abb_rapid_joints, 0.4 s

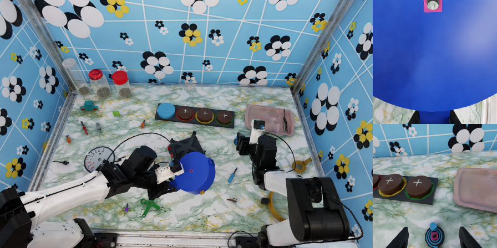R joints 4 87 25 38 -4 6, 396 -269 94, 91 12 -40, 8 -99 -12, 59. L joints -47 74 40 -16 25 15, 175 17 106, 8 -70 -71, -95 -27 16, 26. Camera -93 -31 884, 56 1 -83, 2 -100 1
T_ROB_R: MoveAbsJ [4.1,86.8,25.2,38.4,-3.7,5.8], vmax, fine, tool0;
T_ROB_R: g_MoveTo 58.7;
T_ROB_L: MoveAbsJ [-46.7,74.4,40.2,-16.2,24.6,14.6], vmax, fine, tool0;
T_ROB_L: g_MoveTo 25.9;

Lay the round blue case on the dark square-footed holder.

T_ROB_R: MoveAbsJ [8.9,83.8,30.8,44.8,-31.9,13.2], vmax, fine, tool0;
T_ROB_R: g_MoveTo 41.5;
T_ROB_L: MoveAbsJ [-42.6,63.0,23.0,29.0,39.8,-33.0], vmax, fine, tool0;
T_ROB_L: g_MoveTo 0.0;
